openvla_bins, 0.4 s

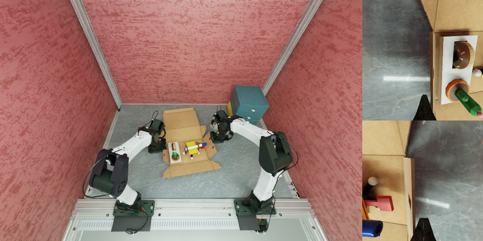R 209 136 920, -19 54 82, 96 -5 26, 0. L -120 177 870, 14 48 86, 98 -21 -5, 0. Camera 869, 2 -64 -77

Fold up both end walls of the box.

114 128 123 130 139 119 0 143 124 127 125 115 138 0
